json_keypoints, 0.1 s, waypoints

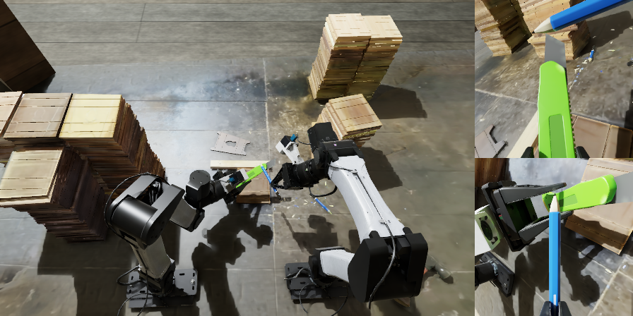R 224 -109 180, 11 65 -75, 24 -75 -61, 7. L 295 -28 93, 51 -83 -23, -84 -42 -34, 33. Camera -117 9 875, 53 -2 -85, -5 -100 -1
{"right": {"points": [210.3, -186.7, 270.6, 220.6, -98.8, 188.4, 227.1, -119.4, 171.7]}, "left": {"points": [233.9, 72.1, 121.0, 272.2, -38.7, 84.3, 316.8, -16.6, 102.3]}}

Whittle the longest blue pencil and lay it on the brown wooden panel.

{"right": {"points": [206.3, -156.5, 293.3, 235.1, -109.1, 186.4, 239.9, -127.8, 181.3]}, "left": {"points": [218.2, 68.7, 121.4, 272.9, -35.4, 95.3, 289.3, -26.7, 102.5]}}
